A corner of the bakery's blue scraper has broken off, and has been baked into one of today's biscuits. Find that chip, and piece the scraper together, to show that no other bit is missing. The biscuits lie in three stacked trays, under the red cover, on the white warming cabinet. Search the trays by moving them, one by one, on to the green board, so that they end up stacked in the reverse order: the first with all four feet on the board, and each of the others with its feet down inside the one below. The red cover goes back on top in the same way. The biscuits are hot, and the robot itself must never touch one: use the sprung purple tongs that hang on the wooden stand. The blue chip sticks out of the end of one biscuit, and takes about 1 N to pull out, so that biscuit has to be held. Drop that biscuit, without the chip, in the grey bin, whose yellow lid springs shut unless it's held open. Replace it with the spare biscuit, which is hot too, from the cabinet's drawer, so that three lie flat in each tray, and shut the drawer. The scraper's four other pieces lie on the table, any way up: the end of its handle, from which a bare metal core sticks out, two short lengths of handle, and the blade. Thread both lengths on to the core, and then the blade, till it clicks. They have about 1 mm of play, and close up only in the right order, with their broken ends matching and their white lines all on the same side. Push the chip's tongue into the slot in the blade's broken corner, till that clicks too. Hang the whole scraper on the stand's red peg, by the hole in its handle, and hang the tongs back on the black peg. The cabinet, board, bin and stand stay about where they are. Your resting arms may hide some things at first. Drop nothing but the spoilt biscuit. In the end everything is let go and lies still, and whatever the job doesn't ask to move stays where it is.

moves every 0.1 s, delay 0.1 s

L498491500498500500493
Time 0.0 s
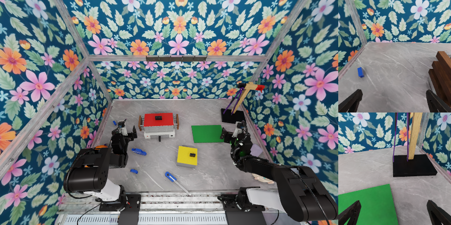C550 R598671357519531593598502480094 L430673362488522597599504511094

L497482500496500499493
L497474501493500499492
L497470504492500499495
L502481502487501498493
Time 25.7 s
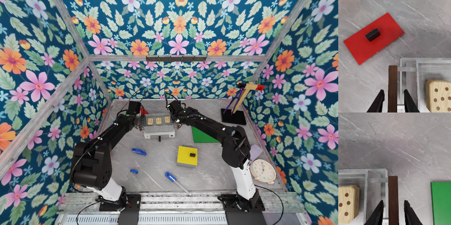C550 R513671376497582557600501504029 L451670372498581559600499505030

L498506499
L498506499
L498505499
L499503499
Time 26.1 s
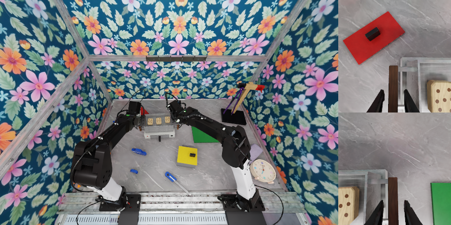C550 R513670376497582557600501504029 L451671372497581558600500505030

hold
hold
hold
R500501499500500500495 L500500500500501500495
R500501500500500500495 L500500500500501500495
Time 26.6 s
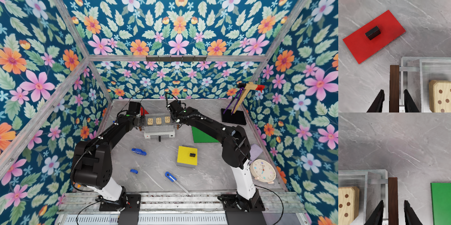C550 R513670376497582557600501504027 L451671371497582557600500505029

R500501499500500500494 L500500500500500500494
R501501499499500500494 L500500500500500500494
R501501499499500500494 L500500500500500500494
R501501499499500500494 L500500500500500500494
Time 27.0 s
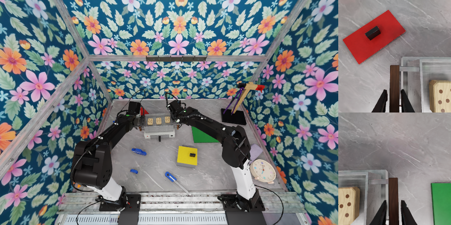C550 R513670376497582557600501504019 L450671372497582557600500505020

R501501499500500500494 L500500500500500500494
R501501499500500500494 L500500500500500500494
R501501499500500500495 L500500500500500500495
R501501499500500500495 L500500500500500500495
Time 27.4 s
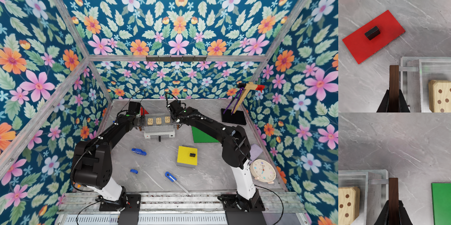C550 R513671376496582557600501505012 L451671372498582557600499505012

R501500499500500500495 L500500500500500500495
R501500499500501500495 L500500500500500500495
R501491499500501500507 L500491500500500500507
R501482499 L500482500
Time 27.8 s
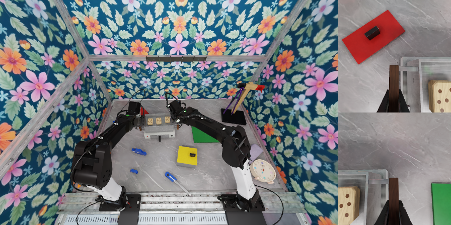C550 R513671376496582557600501505012 L451671372498582558600499505012

R502474499 L502474499
R502466500 L504466500
R508464501 L510462500
R514465500 L516462498
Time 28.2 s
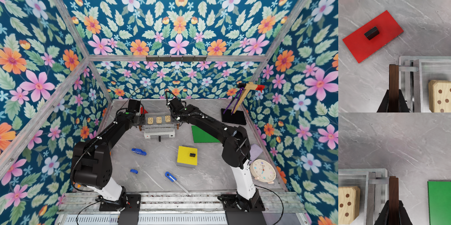C550 R514666376497583556600500505012 L451667371499583556600498504012

R528471498 L528467496502500501500
R541471496 L540470497503500500500
R540474496503501500500 L540473499504501499500
R540478499504500500500 L540478500504500499500
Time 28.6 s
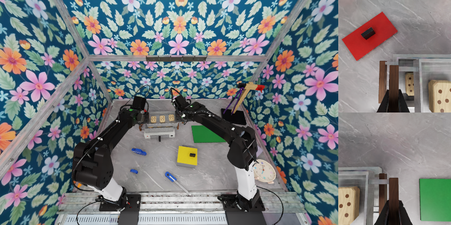C550 R522662374497584554600500504012 L459662370498584555600500504012

R538484500504500501500 L539482499504499500500
R542487498504500501500 L542485498503499500500
R545485499505500501500 L545483499504499500500
R544482500506499501500 L545481500505499500500
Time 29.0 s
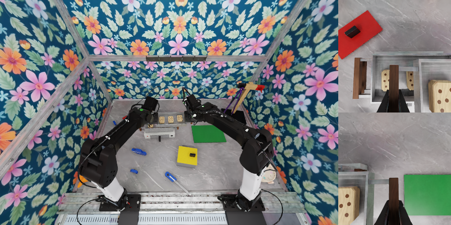C550 R535662372498585552600500503012 L473662369499584554600499503012

R542482501507499501500 L543480499505498500500
R542482501507499501500 L543481499504498500500
R542484501506498501500 L542482498504498501500
R541484501506498501500 L542483498504498500500
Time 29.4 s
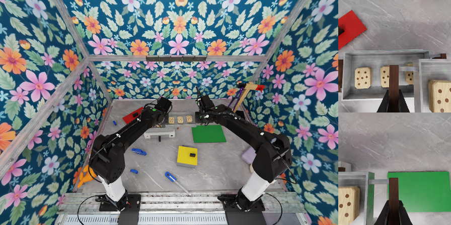C550 R550661371499585552600500502012 L488662368500584554600499501012

R540484501506498501500 L541483497504497500500
R540485500506498501500 L541483497504497501500
R540485500506498501500 L540483497504497501500
R540485499506498501500 L540484496504497501500
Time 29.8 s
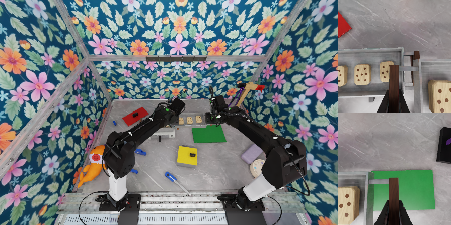C550 R565661369499585552600500501012 L503662367500584555600499501012

R539487499506498501500 L539486495504497501500
R537487500506497501500 L538486496504497501500
R537492500506497501500 L537491496503497501500
R536496500507497501500 L536494496503496501500
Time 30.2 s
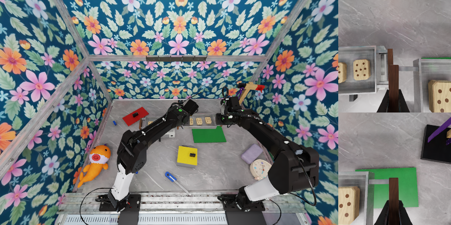C550 R580661368500585552600500500012 L517662366501584555600499500012

R531497500507497501500 L531497495503496501500
R529502502507496500500 L529502495503496500500
R527505504507496500500 L527506497504495500500
R521503506508496500500 L520504499505495500500
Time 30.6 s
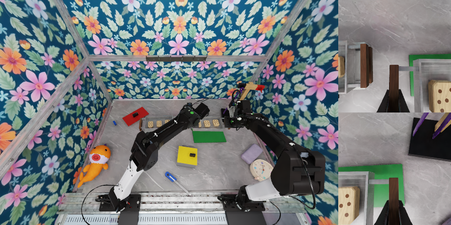C550 R593666365500586551600501499012 L530667364501584554600500499012

R517509506508496500500 L517510500505495500500
R513515508508496500500 L513515501505495500500
R510521510508497500500 L511521503505496500500
R507526512508497500500 L508527505505496500500
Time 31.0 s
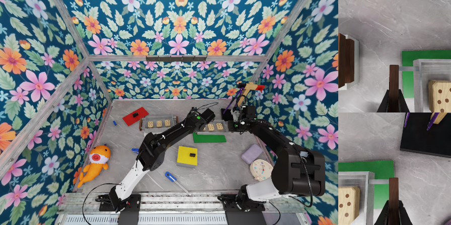C550 R600674363500586552600501499012 L537674362501584554600500499012

R501529513507497500500 L503530506505496500500
R498526514508496500500 L501528506505496500500
R498514515508497499500 L500517507506496499500
R498509515508497499500 L500512508506496499500
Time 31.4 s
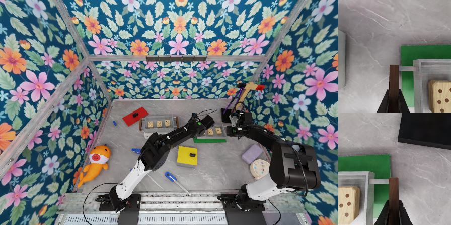C550 R601687363499586551600502499012 L538686361500585553600501499012

R497506515508497499500 L500509508506496499500
R497507513507497500500 L499509507505497500500
R496508511506497500500 L499509506504497500500
R496506511506497500500 L499507506504497500500
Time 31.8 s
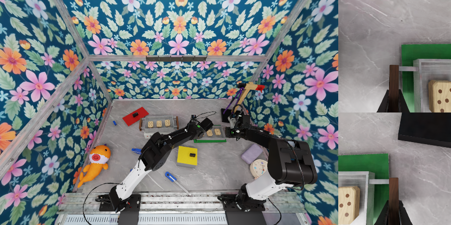C550 R601691364499585553600501500012 L538692362500584554600500500012

R496504511506497500500 L499504505504497500500
R496500510506497500500 L499501505504497500500
R496500510506498500500 L498500505504497500500
R496500510506498500500 L498501505504497500500
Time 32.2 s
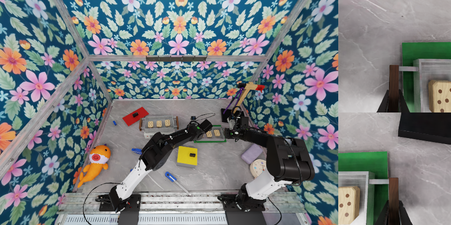C550 R601695364499585553600501500012 L538695362500584554600500500012

R496503509505498500500 L498503505504497500500
R497502509505498500500 L498502505504497501500
R497501508504498500500 L498500504503497501500
R497500506503498500500 L498500503502498501500
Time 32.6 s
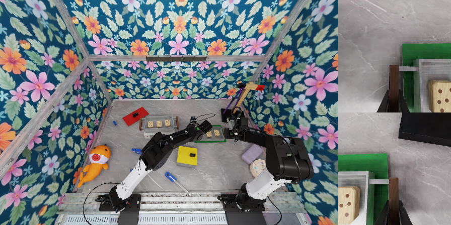C550 R601696365499583555600501501012 L538696363500583556600499500012

R497500505 L498500502
R497500504 L498500501
R497500504502499500516 L498500502502498500517
R497500504502499500516 L498500501501498500517
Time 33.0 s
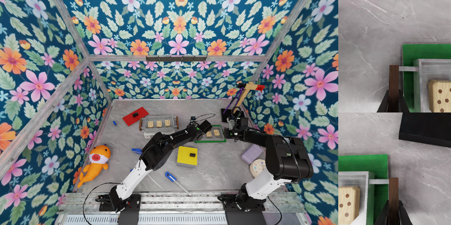C550 R601696365499583556600501501014 L538696363500583556600499501015

R497500503502499500511 L498500501501498501511
R497502502 L497499501
R497502501 L497499501
R497503500 L497499500
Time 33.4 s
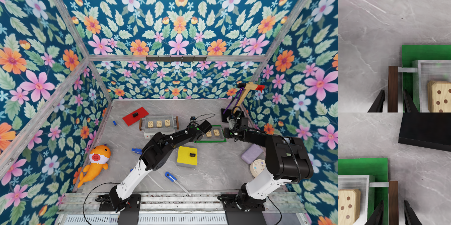C550 R601695366499582558600500501028 L539696363501582557600499501028

R497503499 L497499500
R497503499 L497499501
R497503499 L497499500
R497503499 L497499501
R497503499 L497499501
R497503499 L497499500
R497503499 L497499500
R497503500 L497499501
